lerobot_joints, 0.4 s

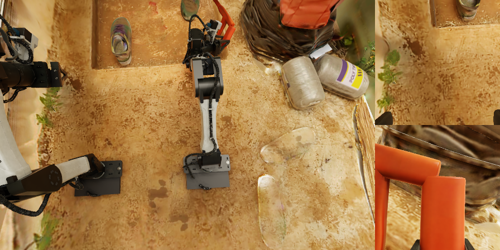R joints 3 145 90 41 68 -8, 569 -356 77, 42 -90 -10, -83 -42 35, 36. L joints 13 77 98 -83 7 12, 279 273 312, 48 -1 -88, -2 -100 0, 94. Camera -36 -118 853, 25 -4 -97, -6 -100 3
{"right_j1.pos": 2.9, "right_j2.pos": 145.1, "right_j3.pos": 90.5, "right_j4.pos": 40.5, "right_j5.pos": 67.6, "right_j6.pos": -7.8, "right_grip.pos": 38, "left_j1.pos": 12.7, "left_j2.pos": 77.1, "left_j3.pos": 97.7, "left_j4.pos": -82.9, "left_j5.pos": 6.7, "left_j6.pos": 12.4, "left_grip.pos": 100}

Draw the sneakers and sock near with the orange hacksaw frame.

{"right_j1.pos": 3.2, "right_j2.pos": 142.0, "right_j3.pos": 89.0, "right_j4.pos": 37.2, "right_j5.pos": 68.0, "right_j6.pos": -9.1, "right_grip.pos": 0, "left_j1.pos": 12.7, "left_j2.pos": 77.1, "left_j3.pos": 97.7, "left_j4.pos": -82.9, "left_j5.pos": 6.7, "left_j6.pos": 12.4, "left_grip.pos": 100}
